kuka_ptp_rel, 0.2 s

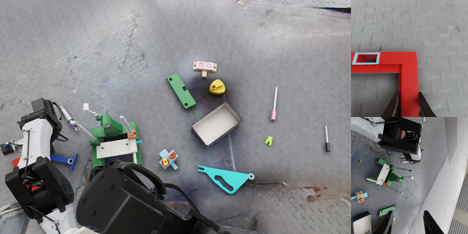R joints 40 70 89 -62 1 -80, 244 39 453, 57 47 -67, 62 29 73, 42. L joints 9 169 140 -62 -47 -93, 488 375 23, -14 72 -68, 98 20 1, 27. Camera 165 -64 875, 34 -10 -93, -29 -96 0

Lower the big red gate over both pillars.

L: PTP_REL {A1 -0.24, A2 -2.45, A3 -2.89, A4 0.28, A5 0.01, A6 -0.38}
L: GRIP(0.0)
